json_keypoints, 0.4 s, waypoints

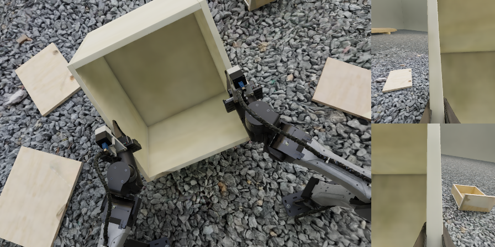R 360 -141 427, 100 5 -6, 6 -99 11, 15. L 348 211 384, 100 7 -3, 7 -99 8, 13. Camera -7 -4 1191, 34 2 -94, -30 -95 -13
{"right": {"points": [240.0, -147.2, 434.7, 358.6, -123.8, 425.4, 360.6, -158.7, 429.2]}, "left": {"points": [228.3, 202.4, 388.0, 349.2, 194.1, 385.6, 346.8, 227.4, 382.7]}}

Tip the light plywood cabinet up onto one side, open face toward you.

{"right": {"points": [273.0, -161.1, 443.0, 382.5, -111.0, 442.4, 389.3, -129.7, 444.2]}, "left": {"points": [208.1, 180.3, 379.6, 323.6, 213.9, 372.6, 316.4, 232.5, 371.9]}}
